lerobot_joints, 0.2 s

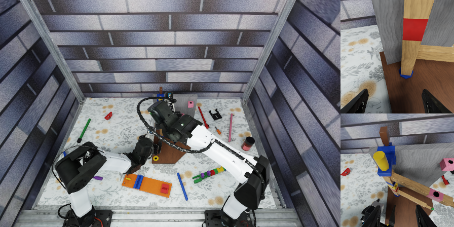R joints 50 92 94 -45 36 35, 351 -39 298, 82 8 -57, 4 -100 -9, 51. L joints -45 106 42 37 -25 -10, 373 35 69, 87 -26 -41, -31 -95 -4, 76. Camera -122 -53 875, 64 0 -77, 0 -100 0
{"right_j1.pos": 50.5, "right_j2.pos": 92.4, "right_j3.pos": 94.4, "right_j4.pos": -45.4, "right_j5.pos": 36.2, "right_j6.pos": 34.9, "right_grip.pos": 54, "left_j1.pos": -44.8, "left_j2.pos": 105.7, "left_j3.pos": 41.9, "left_j4.pos": 37.1, "left_j5.pos": -25.4, "left_j6.pos": -9.5, "left_grip.pos": 81}

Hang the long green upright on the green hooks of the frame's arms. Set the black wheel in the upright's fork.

{"right_j1.pos": 42.7, "right_j2.pos": 87.5, "right_j3.pos": 90.8, "right_j4.pos": -58.0, "right_j5.pos": 22.5, "right_j6.pos": 45.0, "right_grip.pos": 55, "left_j1.pos": -37.4, "left_j2.pos": 96.5, "left_j3.pos": 41.1, "left_j4.pos": 15.6, "left_j5.pos": -22.4, "left_j6.pos": -14.9, "left_grip.pos": 82}
